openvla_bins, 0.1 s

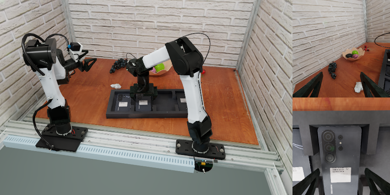R -13 8 1106, 1 64 77, 100 -2 0, 92. L -298 -222 1105, 73 -48 49, 68 61 -42, 76. Camera 701, 0 -81 -59

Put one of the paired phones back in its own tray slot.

128 128 128 128 128 128 255 128 128 128 128 128 128 213
